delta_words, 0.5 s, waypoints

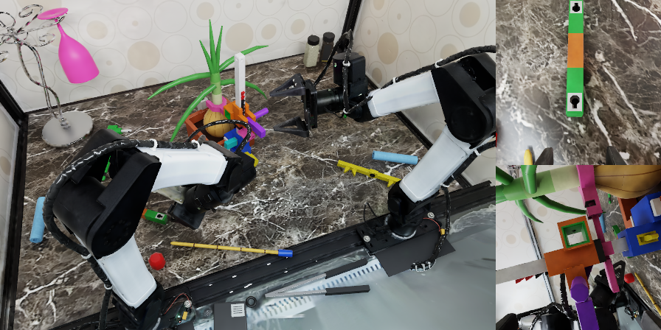R 69 541 597, -98 12 -15, 15 97 -17, 94. L -166 668 398, -61 77 19, 30 0 95, 40. Camera 730, 0 78 62, 100 0 0

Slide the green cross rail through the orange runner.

R down 1 tipaway 0 open 1 L left 6 down 8 tipnear 1 open 1
